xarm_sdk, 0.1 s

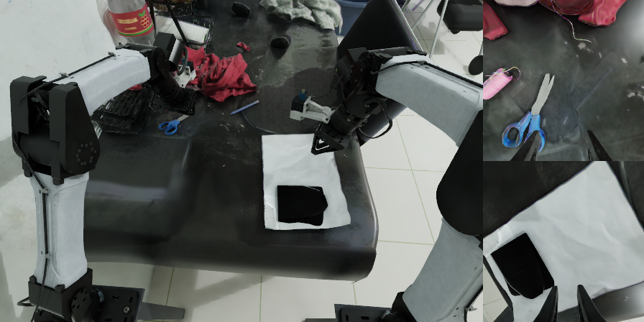R 371 -176 109, -2 33 -94, 88 -43 -17, 22. L 521 194 65, 31 -8 -95, -26 -97 0, 45. Camera 3 -30 615, 53 6 -84, 7 -100 -3
right.set_servo_cartesian([370.9, -176.0, 108.8, -169.5, -16.6, 60.9])
right.set_gripper_position(193)
left.set_servo_cartesian([521.2, 194.0, 65.3, 179.9, -18.9, -14.7])
left.set_gripper_position(408)

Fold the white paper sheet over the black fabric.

right.set_servo_cartesian([405.7, -166.0, 100.5, -183.6, -4.7, 79.2])
right.set_gripper_position(198)
left.set_servo_cartesian([521.2, 194.0, 65.3, 179.8, -18.8, -14.7])
left.set_gripper_position(411)
